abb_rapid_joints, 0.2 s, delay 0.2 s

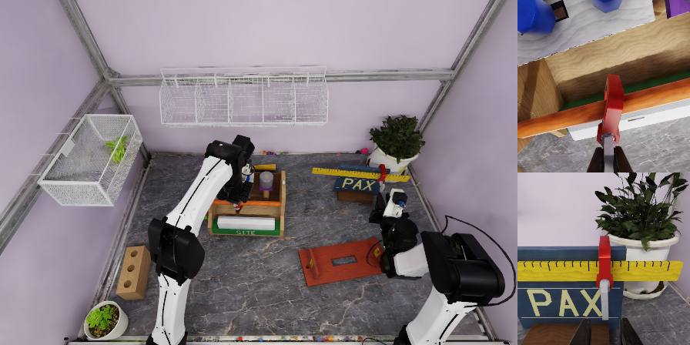R joints -4 108 27 80 2 2, 443 -346 128, 99 -12 -1, -12 -99 -1, 21. L joints -23 124 128 -89 -3 -3, 404 146 165, 10 0 -99, -33 -94 -4, 5. Camera -60 60 872, 64 1 -77, 0 -100 -2
T_ROB_R: MoveAbsJ [-4.4,108.2,27.5,79.9,1.8,1.7], vmax, fine, tool0;
T_ROB_R: g_MoveTo 21.3;
T_ROB_L: MoveAbsJ [-22.6,124.3,128.4,-88.6,-2.6,-3.3], vmax, fine, tool0;
T_ROB_L: g_MoveTo 5.3;

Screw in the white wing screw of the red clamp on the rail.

T_ROB_R: g_MoveTo 21.8;
T_ROB_L: MoveAbsJ [-22.6,124.3,128.4,-88.6,-2.4,-3.6], vmax, fine, tool0;
T_ROB_L: g_MoveTo 43.9;
